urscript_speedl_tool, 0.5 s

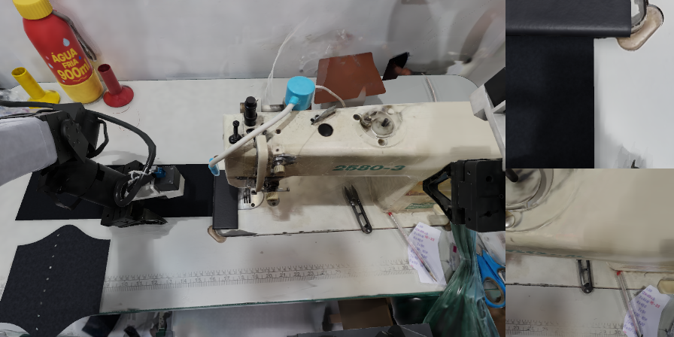R 248 308 152, -6 85 53, 100 1 10, 48. L -151 516 197, 57 82 0, 3 -2 -100, 45. Camera 552, 3 88 48, 100 -4 0

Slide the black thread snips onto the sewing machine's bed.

speedl(in_tool([-0.078, -0.004, 0.082, 0.04, 0.11, -0.05]), a=5) # right
rq_move(122) # right
speedl(in_tool([0.022, 0.005, -0.048, 0.00, 0.00, 0.00]), a=5) # left
rq_move(129) # left
